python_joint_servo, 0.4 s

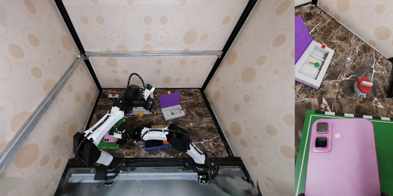R joints 72 132 97 -5 -7 -15, 171 285 71, 12 76 -64, 99 -5 12, 71. L joints -31 84 79 -26 36 -7, 306 2 323, 29 -87 -41, -79 -45 41, 94. Camera -130 60 887, 64 -1 -76, -1 -100 0
right.servo_j([1.252, 2.312, 1.690, -0.093, -0.125, -0.264])
right.gripper.move(0.071)
left.servo_j([-0.536, 1.465, 1.383, -0.456, 0.632, -0.129])
left.gripper.move(0.094)

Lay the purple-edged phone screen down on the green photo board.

right.servo_j([1.300, 2.549, 2.097, -0.376, -0.139, -0.147])
right.gripper.move(0.060)
left.servo_j([-0.552, 1.449, 1.365, -0.412, 0.602, -0.116])
left.gripper.move(0.095)
